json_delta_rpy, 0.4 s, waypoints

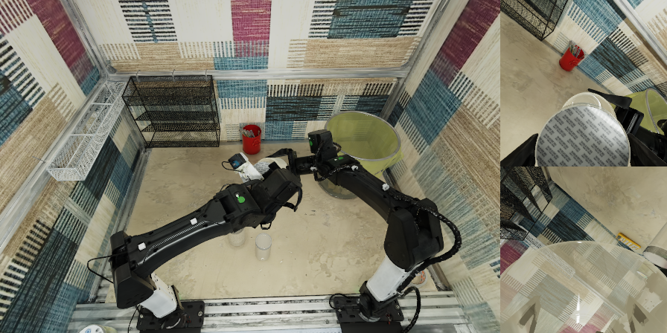R 373 -18 254, 15 92 -37, -78 -12 -61, 82. L 297 15 329, 88 -6 -46, 25 -77 58, 86. Camera -120 56 885, 63 -1 -78, -3 -100 -1

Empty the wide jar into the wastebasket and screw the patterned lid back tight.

{"right": {"position": {"x": -11.2, "y": 3.0, "z": -3.0}, "rotation": {"roll": 0.0, "pitch": 1.0, "yaw": 1.2}, "grip": 0.44}, "left": {"position": {"x": 17.7, "y": -12.9, "z": -18.9}, "rotation": {"roll": 7.5, "pitch": -3.4, "yaw": -8.6}, "grip": 0.48}}
